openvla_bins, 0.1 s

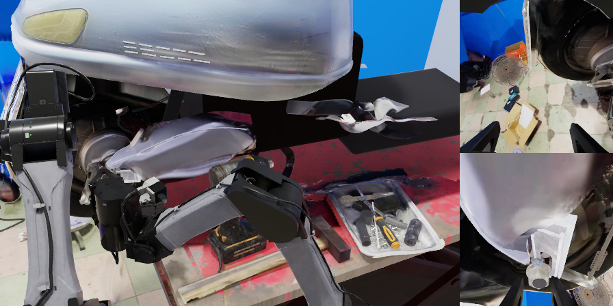R -262 55 1055, -30 -54 79, -1 83 56, 30. L -347 -3 864, -54 7 84, 83 21 51, 79. Camera 884, 0 -83 -56

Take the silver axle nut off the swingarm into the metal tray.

128 128 128 128 128 128 83 128 128 128 128 128 128 220
